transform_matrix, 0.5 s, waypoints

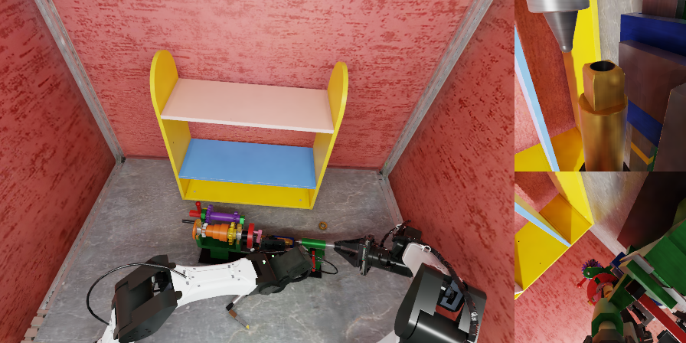R 311 -283 140, 42 84 -35, -70 5 -72, 21. L 326 -77 130, 85 4 -52, -52 6 -85, 18. Camera -60 -33 882, 66 0 -75, 4 -100 3
right matrix: 0.584 -0.697 0.415 0.311 -0.541 0.047 0.840 -0.283 -0.605 -0.715 -0.350 0.140; gripper: 0.021
left matrix: 0.003 -0.523 0.852 0.326 -0.998 0.058 0.039 -0.077 -0.070 -0.850 -0.521 0.130; gripper: 0.018

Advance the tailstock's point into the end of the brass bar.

right matrix: 0.575 -0.708 0.409 0.311 -0.539 0.049 0.841 -0.283 -0.616 -0.704 -0.353 0.140; gripper: 0.000
left matrix: 0.006 -0.512 0.859 0.327 -0.998 0.047 0.035 -0.071 -0.058 -0.858 -0.511 0.139; gripper: 0.000
